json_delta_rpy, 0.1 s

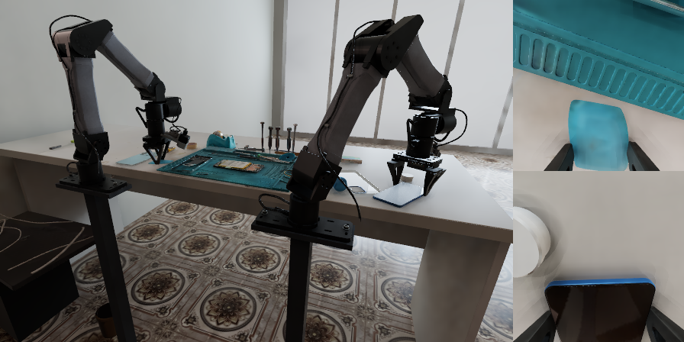R 293 -547 10, -3 1 -100, -53 -85 1, 77. L 240 268 10, -1 0 -100, -94 -33 1, 46. Camera -526 -410 316, 87 34 -34, 37 -93 0

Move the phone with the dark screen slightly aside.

{"right": {"position": {"x": 0.0, "y": 0.0, "z": 7.0}, "grip": 0.68}, "left": {"position": {"x": -2.0, "y": 0.6, "z": 5.9}, "rotation": {"roll": -0.3, "pitch": -1.1, "yaw": 0.1}, "grip": 0.44}}
